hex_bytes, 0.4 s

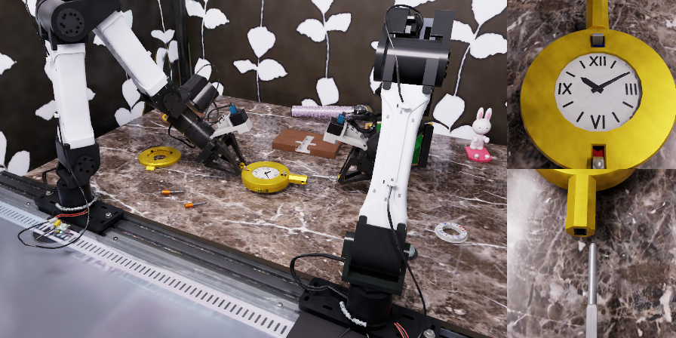R 194 487 852, -61 77 20, 27 -4 96, 19. L -40 491 911, 74 64 -20, -26 1 -96, 35. Camera 527, -1 48 88, 100 1 0

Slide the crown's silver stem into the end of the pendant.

8147F48188057F47FEF40800800800800800800CA7
